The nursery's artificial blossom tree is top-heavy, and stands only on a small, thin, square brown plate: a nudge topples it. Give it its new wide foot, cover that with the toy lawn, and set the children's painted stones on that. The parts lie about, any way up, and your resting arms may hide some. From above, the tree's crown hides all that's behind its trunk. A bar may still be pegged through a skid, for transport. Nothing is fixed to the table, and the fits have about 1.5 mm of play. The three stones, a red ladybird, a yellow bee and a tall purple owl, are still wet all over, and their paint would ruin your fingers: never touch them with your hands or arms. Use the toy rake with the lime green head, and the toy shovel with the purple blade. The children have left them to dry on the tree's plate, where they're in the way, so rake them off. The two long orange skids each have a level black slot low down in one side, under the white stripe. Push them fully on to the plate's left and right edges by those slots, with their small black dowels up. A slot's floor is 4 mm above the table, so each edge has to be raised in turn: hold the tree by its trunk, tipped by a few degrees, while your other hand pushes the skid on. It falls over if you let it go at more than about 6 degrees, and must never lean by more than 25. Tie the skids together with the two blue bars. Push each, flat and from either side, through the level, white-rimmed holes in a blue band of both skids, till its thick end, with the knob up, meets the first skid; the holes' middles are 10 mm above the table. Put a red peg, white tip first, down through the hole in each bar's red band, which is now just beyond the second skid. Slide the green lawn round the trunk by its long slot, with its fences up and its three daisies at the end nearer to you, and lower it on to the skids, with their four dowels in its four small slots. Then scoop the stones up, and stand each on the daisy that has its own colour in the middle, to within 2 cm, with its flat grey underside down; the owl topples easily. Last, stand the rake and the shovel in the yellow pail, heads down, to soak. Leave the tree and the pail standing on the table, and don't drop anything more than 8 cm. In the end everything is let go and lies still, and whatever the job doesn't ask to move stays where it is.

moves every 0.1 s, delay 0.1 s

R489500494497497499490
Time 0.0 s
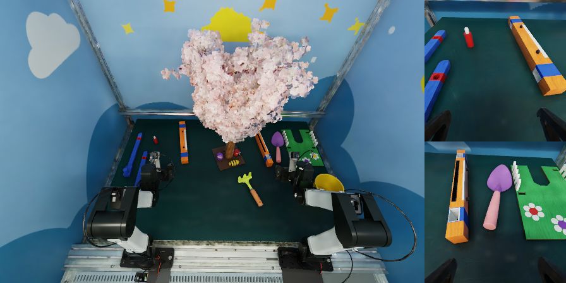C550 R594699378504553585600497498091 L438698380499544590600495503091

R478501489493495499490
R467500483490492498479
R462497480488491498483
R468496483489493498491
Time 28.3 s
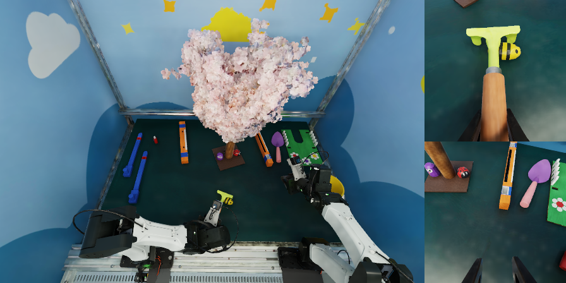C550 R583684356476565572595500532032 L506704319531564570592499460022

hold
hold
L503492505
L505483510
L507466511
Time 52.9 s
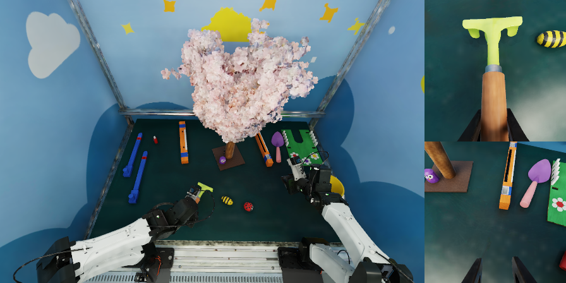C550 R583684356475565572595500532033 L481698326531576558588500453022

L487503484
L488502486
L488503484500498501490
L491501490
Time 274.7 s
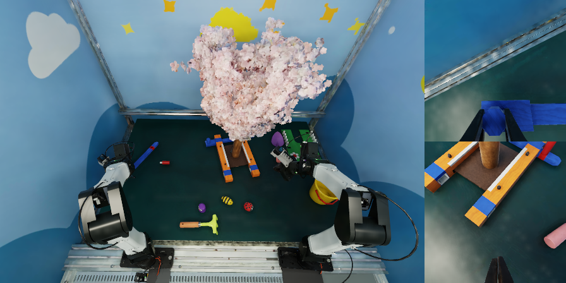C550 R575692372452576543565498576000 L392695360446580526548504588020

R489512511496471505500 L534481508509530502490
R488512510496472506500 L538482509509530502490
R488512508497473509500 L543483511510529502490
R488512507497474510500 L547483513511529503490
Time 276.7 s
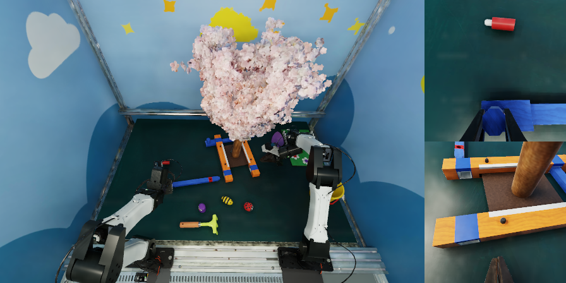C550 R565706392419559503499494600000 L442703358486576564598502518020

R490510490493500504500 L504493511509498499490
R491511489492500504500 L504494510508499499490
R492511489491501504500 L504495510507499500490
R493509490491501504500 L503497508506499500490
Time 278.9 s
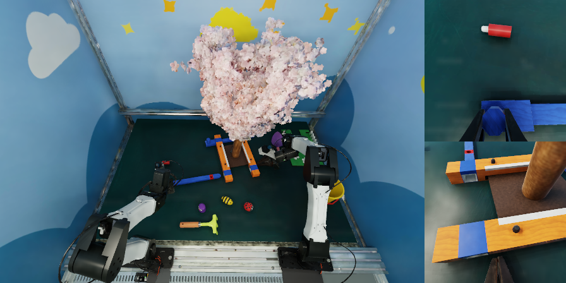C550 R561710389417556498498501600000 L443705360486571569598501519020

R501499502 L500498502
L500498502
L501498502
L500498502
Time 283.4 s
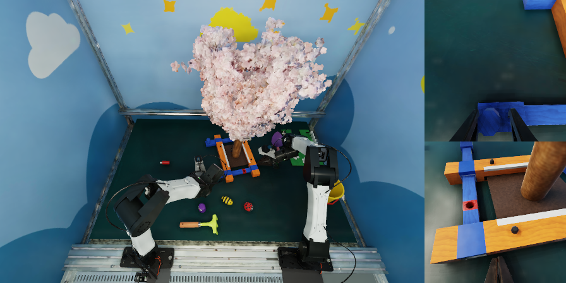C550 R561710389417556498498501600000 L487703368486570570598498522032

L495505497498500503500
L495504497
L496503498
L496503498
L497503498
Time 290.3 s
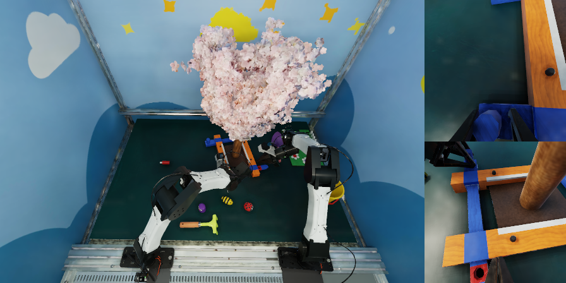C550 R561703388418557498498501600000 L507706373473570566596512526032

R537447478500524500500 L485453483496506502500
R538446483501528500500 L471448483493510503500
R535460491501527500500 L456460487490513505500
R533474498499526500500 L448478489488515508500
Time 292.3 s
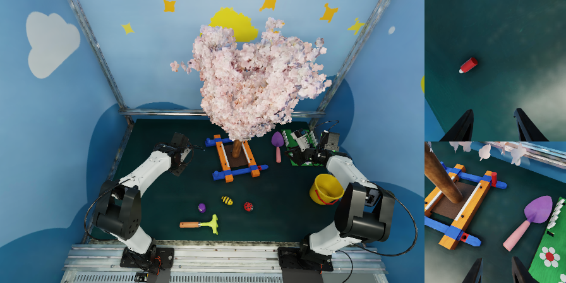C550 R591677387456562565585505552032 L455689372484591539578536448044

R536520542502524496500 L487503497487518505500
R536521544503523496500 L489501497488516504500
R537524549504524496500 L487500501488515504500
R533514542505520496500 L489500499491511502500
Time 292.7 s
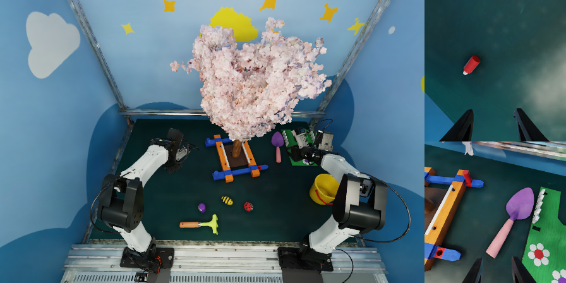C550 R596685395469565569593506535032 L450690373483594531565534432044

R534507545507520495500 L490500498491511502500
R535505549508520495500 L491500499491511502500
R536511554508522495500 L490500502490512503500
R533512543507519495500 L491501500492509502500
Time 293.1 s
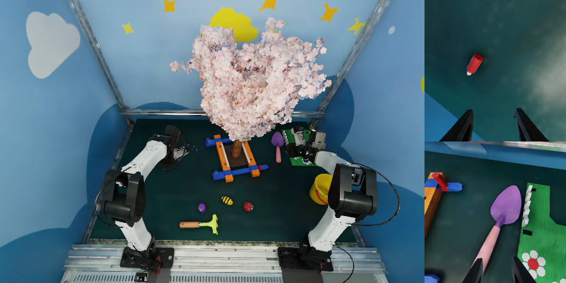C550 R600691405480566572597505522032 L447690376482595526556532423044

R533513541506520495500 L490503501489512503500
R535511545507521495500 L488503504487515505500
R533505541507518495500 L490502504489513504500
R529502528507514496500 L491504504487515505500
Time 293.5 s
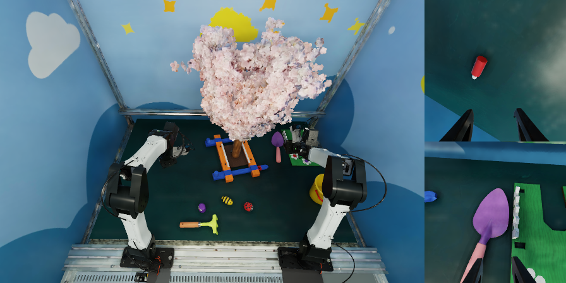C550 R603698414490567573599504510032 L445692379480596521545528415044

R526498517506510496500 L491505504485517506500
R524494515507508496500 L492506511483519508500
R522495514506507496500 L493510511482519509500
R522495514506507496500 L493507502485515507500
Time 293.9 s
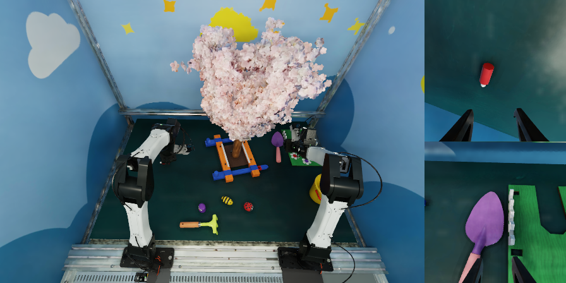C550 R605699417494567574600503505032 L444694386477596515528521406044

R518496513505506497500 L495505498486513506500
R514497509504504498500 L495501497487512506500
R511498505503502499500 L497501501489511505500
R506498502 L497503499489509505500
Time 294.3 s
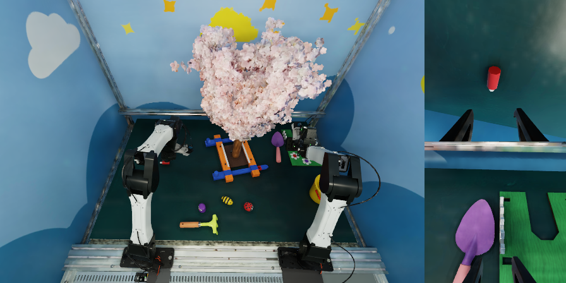C550 R608698420499564577600501501032 L443696390472596509514514402044

R502499501 L498503494490507504500
L499502494490507503500
R498502499 L500501495490507503500
R498502499 L500502497490507503500
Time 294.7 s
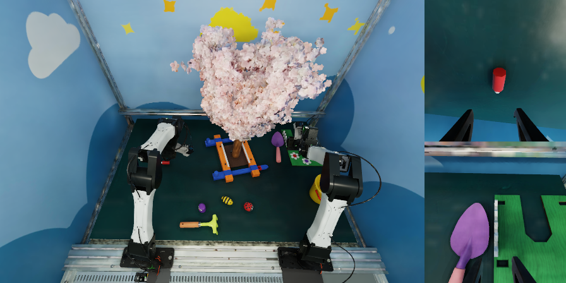C550 R610698420500563578600500500032 L443698392469595506507509401044

R498502499 L500503496490507503500
R498501499 L500502491491505503500
R498501499 L499500489493503502500
R499501499 L499498489494502501500
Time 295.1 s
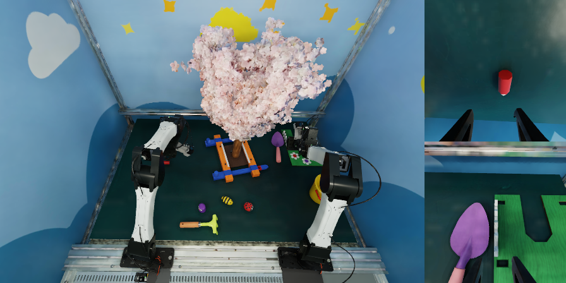C550 R610698420500563578600500500032 L443699394467594504501505400044

R499501499 L499498490495501500500
R499501499 L499498490495501500500
R499501499 L499498490495500500500
L500498492496500500500
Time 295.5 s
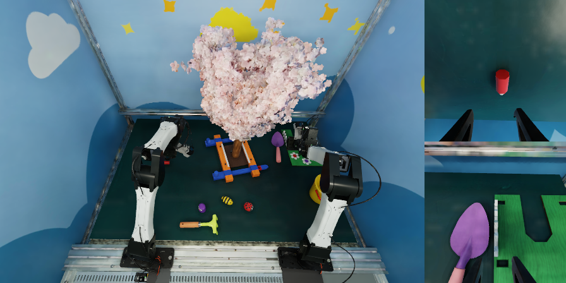C550 R610698420500563578600500500032 L443699393466594503500503400044

R499501499 L500498494
L500500497
L501501498
hold
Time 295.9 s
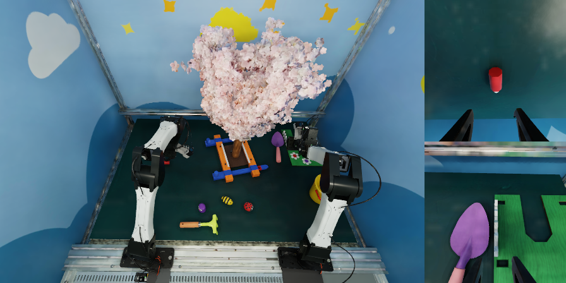C550 R610698420500563578600500500032 L443698392466594500500500400044

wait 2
L500511500501500498500
L499520500501500497500
L499520500501500497500
L499516503503500497500
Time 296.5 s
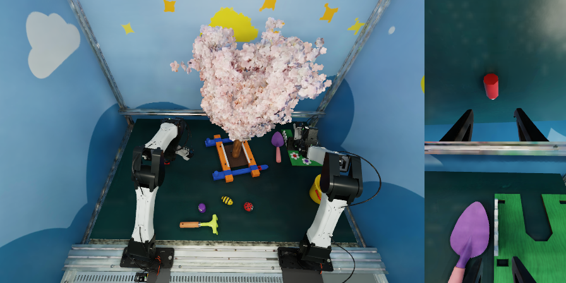C550 R610698420500563578600500500032 L443702390466594498499498400044

L499513506504500497500
L498514505503500497500
L498510505503500497500
L497509505503500497500
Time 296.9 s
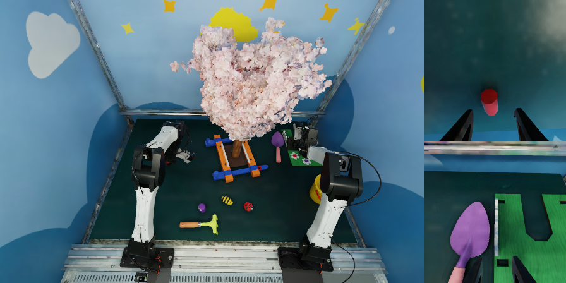C550 R610698420500563578600500500032 L443707390467594499498498400044

L495509503503499498500
L494510503502499498500
L494509503502499498500
L495509504503499498500
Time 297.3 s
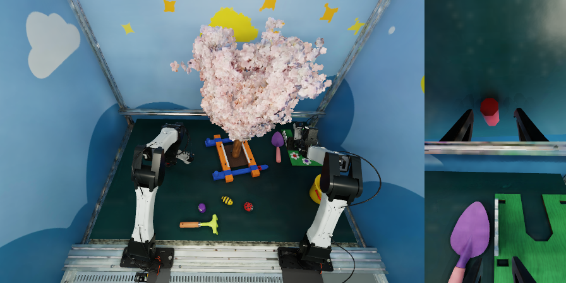C550 R610698420500563578600500500032 L443710390468595499498499400044

L495508502
L496506502
L496502503
L496501503
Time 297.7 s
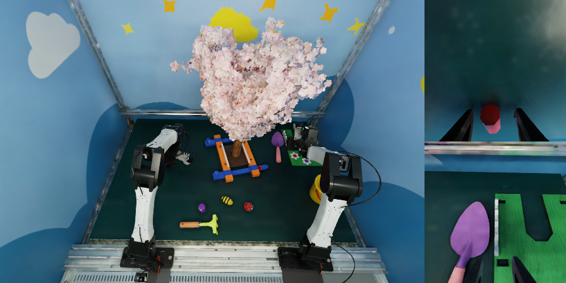C550 R610698420500563578600500500032 L443712390469595500497499400044

L496501502
L496501501
L497500501
L498499501501499500460
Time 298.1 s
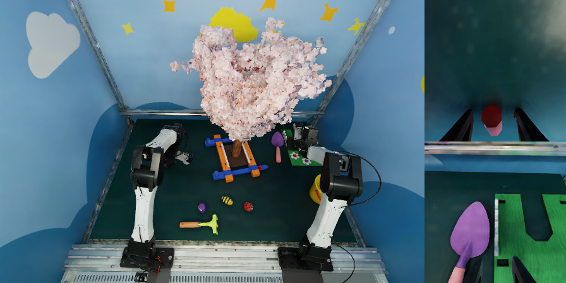C550 R610698420500563578600500500032 L442712391469595501498500400044

L499499501501500500460
L500499502501500500478
L500499501500500500484
L500499501500500500484
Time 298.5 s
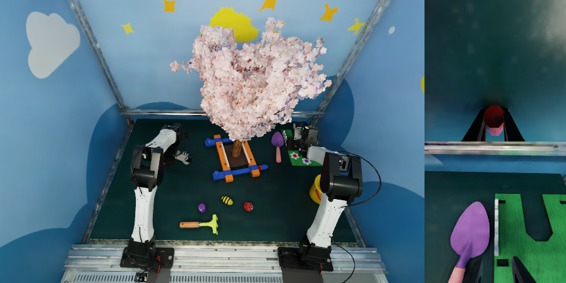C550 R610698420500563578600500500032 L442712391469595501498500400017

L500499501500500500484
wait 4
L500484501
L500470500
L500451499
L500438494
L509441483500499493490
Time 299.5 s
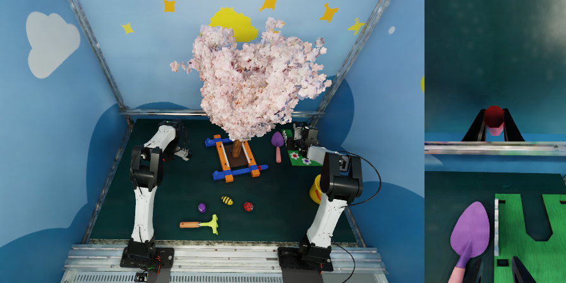C550 R610698420500563578600500500032 L442704394470595503498502400017

L517449472501498487490
L524471462501497481490
L530487462503496477490
L534501466505494475490
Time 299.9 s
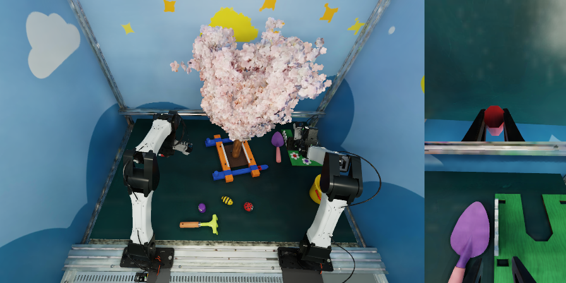C550 R610698420500563578600500500032 L446691387481598505500505400017

L536506475508494473490
L539505481511493472490
L540502484512493471490
L540500486513493471490
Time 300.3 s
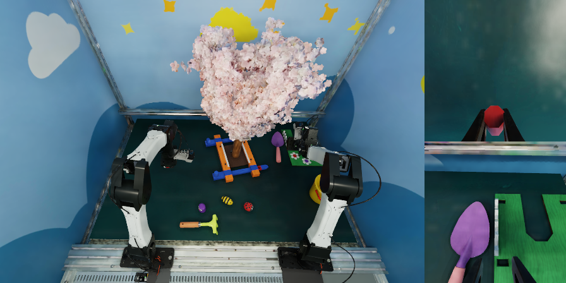C550 R610698420500563578600500500032 L454694374505600506506506400017

L541499487513493471490
L541499486513493471490
L542498486512494470490
L543497486512494470490
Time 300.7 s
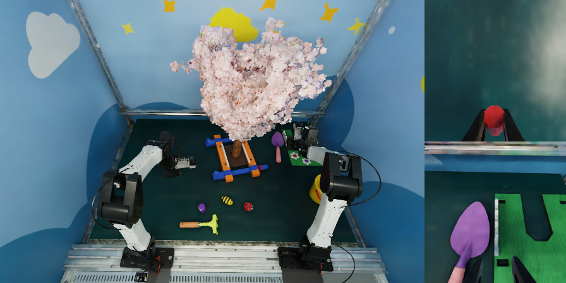C550 R610698420500563578600500500032 L463697365529595515516511402017

L543495487513494469490
L547492486513495470490
L551488487513496470490
L543485495511497476490
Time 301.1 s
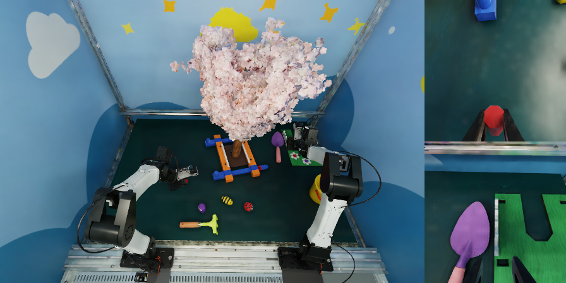C550 R610698420500563578600500500032 L472700356550583524526513404017

L543481497510496479490
L545478497510496480490
L549478491509496480490
L549474493508496483490
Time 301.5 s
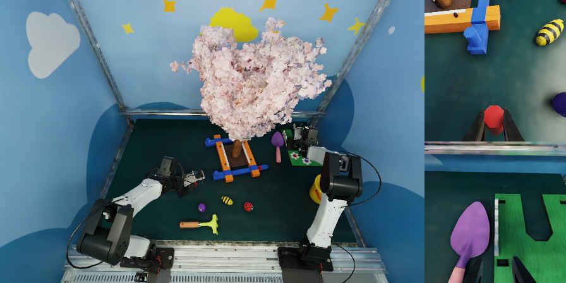C550 R610698420500563578600500500032 L484698351563571531531514406017

L547470498507495486490
L546468501507494489490
L531475503506494492490
L537468506505493495490
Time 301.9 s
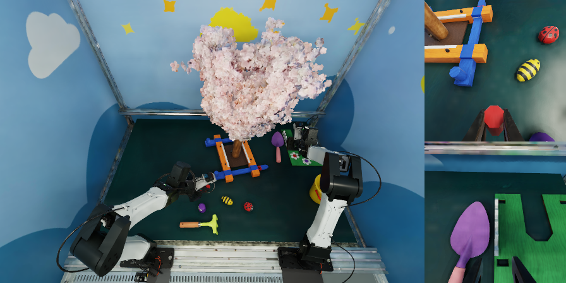C550 R610698420500563578600500500032 L499693346570563533531514406017

L546458508505493497490
L560448507505495499490
L561452506503493501490
L555462505500491504490
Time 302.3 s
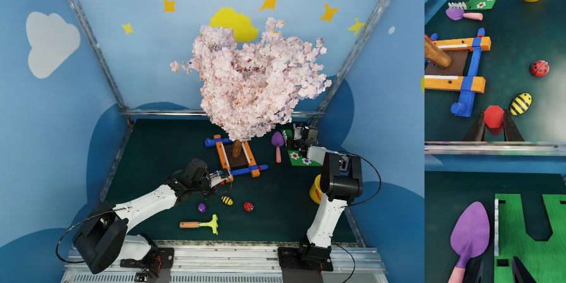C550 R610698420500563578600500500032 L515680346572559536532518407017

L552467503499491505490
L551467502499491506490
L551465502500492506490
L552465500500492506490
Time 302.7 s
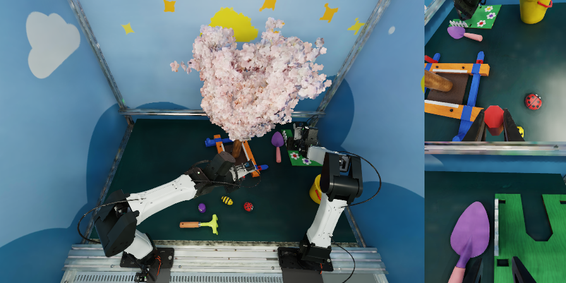C550 R610698420500563578600500500032 L535667346569562538533519408017

L552467499500493506490
L552470500499493506490
L551472501499494506490
L544488509498495503490
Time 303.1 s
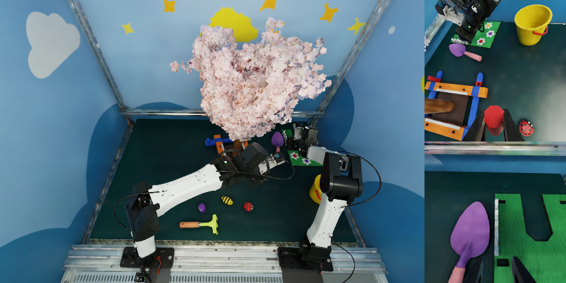C550 R610698420500563578600500500032 L555653346566563540535521409017

L536503516498497500490
L527515519497498499490
L519523522498501495490
L511525527498502491490
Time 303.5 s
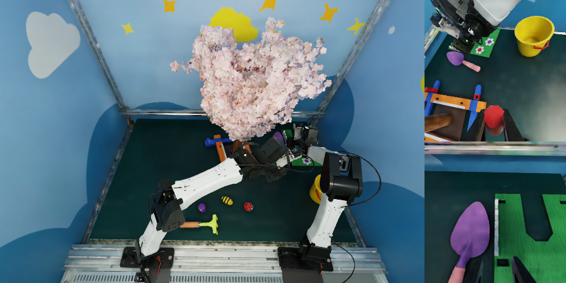C550 R610698420500563578600500500032 L567653350565565539535520408017

L506525531499503487490
L508511524501503487490
L511505521503505484490
L513505520504506482490
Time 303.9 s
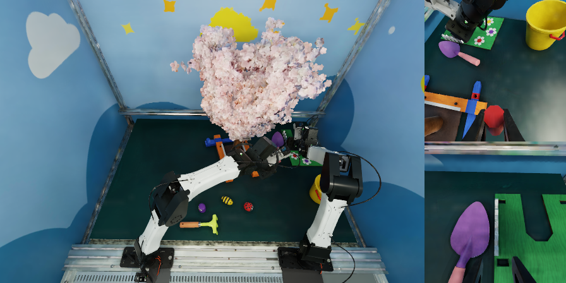C550 R610698420500563578600500500032 L565666359567566536536513408017

L509516523504507482490
L508507520504506485490
L509505523505505484490
L511509523505506483490
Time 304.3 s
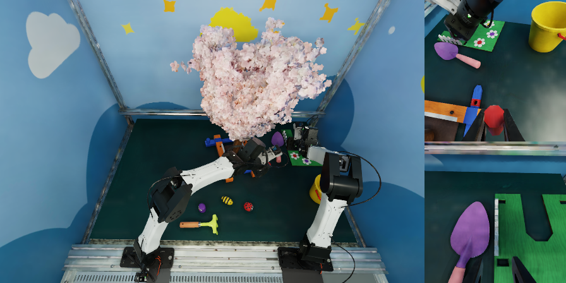C550 R610698420500563578600500500032 L564673365574559532534508406017

L508523524503507484490
L506522520502506488490
L505521521503506488490
L507517520504507486490
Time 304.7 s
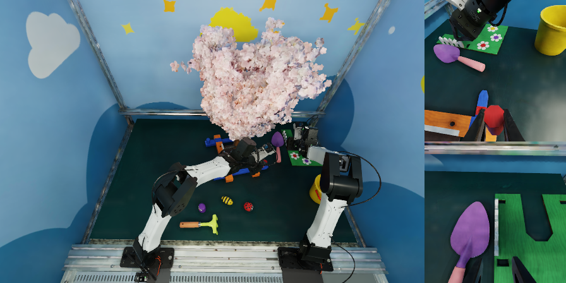C550 R610698420500563578600500500032 L563681373580552529532503405017

L507519521504507484490
L504518517503506487490
L504517514502505489490
L508510510503505489490
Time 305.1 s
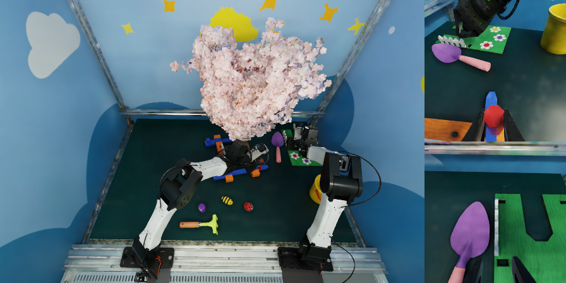C550 R610698420500563578600500500032 L562690380586544526529500404017

L510507509503505489490
L509505507503504491490
L509503506503502493490
L511497505504501493490
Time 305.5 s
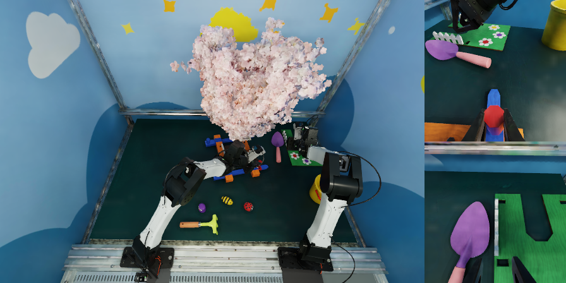C550 R610698420500563578600500500032 L562696382589540523525498403017

L513497504503501494490
L512500503503501495490
L511503502502501496490
L509504500502501496490
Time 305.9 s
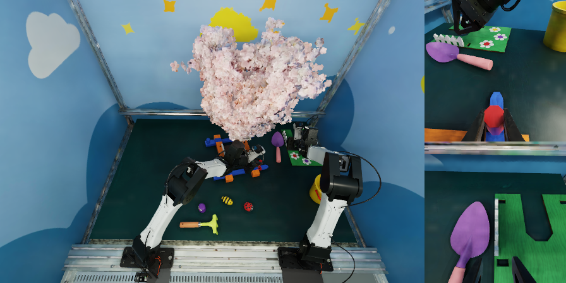C550 R610698420500563578600500500032 L563697383590538523525499403017

L509504500502501496490
L508501500503501496490
L508499500503501496490
L508499499502501496490
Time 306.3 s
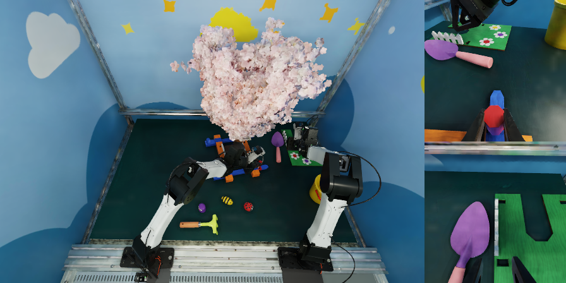C550 R610698420500563578600500500032 L564699384590538523525499403017

L508499499502501497490
L507499499502501497490
L507499499502501497490
L506499500501500497490
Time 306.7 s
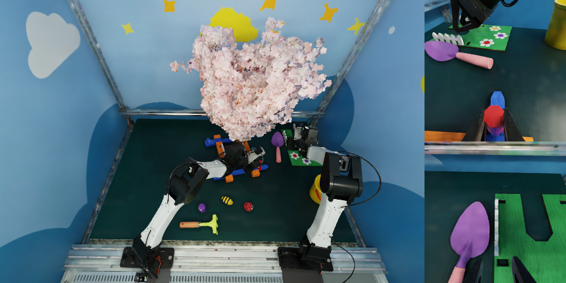C550 R610698420500563578600500500032 L564699384590537523525499403017

L504499500
L502499500
L502499499
hold
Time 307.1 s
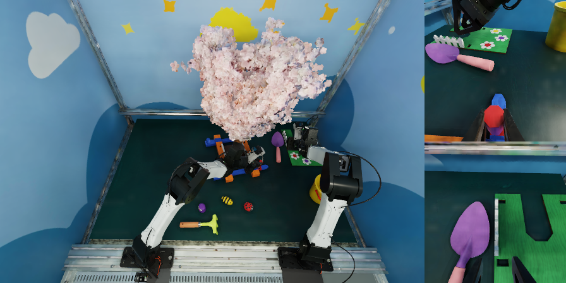C550 R610698420500563578600500500032 L565699384591534523525499403017

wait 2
L501501498
L501503497
L500505498499500501490
L499508499
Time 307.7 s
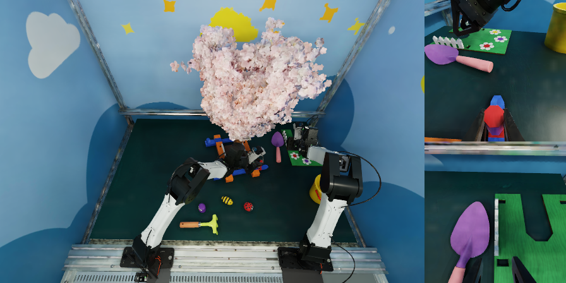C550 R610698420500563578600500500032 L565699384591534523525499403017

L498511500
L498513500
L499512501498500502490
L499511502
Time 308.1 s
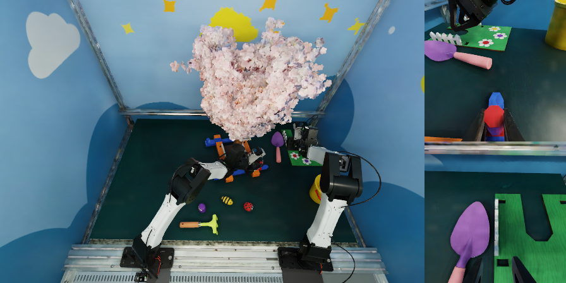C550 R610698420500563578600500500032 L565701384591535523525499403017

L499508502
L498507501
L498507501
L498507501
L498507501
L498507501
L498507501
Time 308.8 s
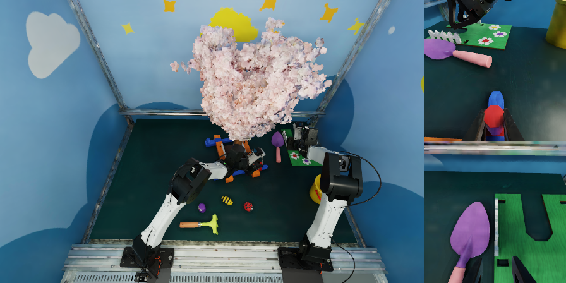C550 R610698420500563578600500500032 L565702384591535522525498403017

L498507501
L498507501
L499507500
L500507500
L500507500
L500507500
L500507500
L500507500
L500507500
L500507500
L500507500
L500507500
L500504500500500500490
L500500500
L500500500500500500516
L500501499500500500516
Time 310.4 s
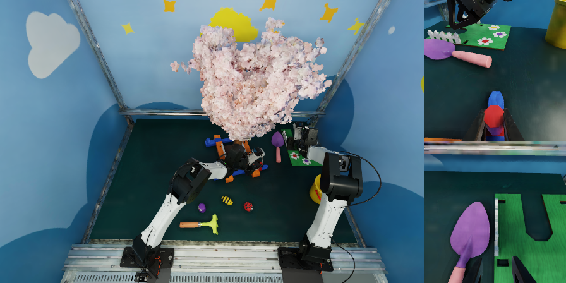C550 R610698420500563578600500500032 L565702384591535522524498403018

L500501500500500500514
L500499500
L500496500
L500495500
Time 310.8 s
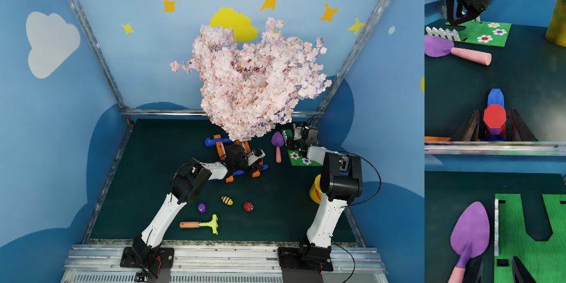C550 R610698420500563578600500500032 L565704384591536522524498403032

L500495500
L500495500
L500495500
L500495500
L500496499
L500496499
L500496500
L500496500
L500496499
L500496500
L500497500
L500497500
L500497500
L500497499
L500497500
L500497500
L500498499
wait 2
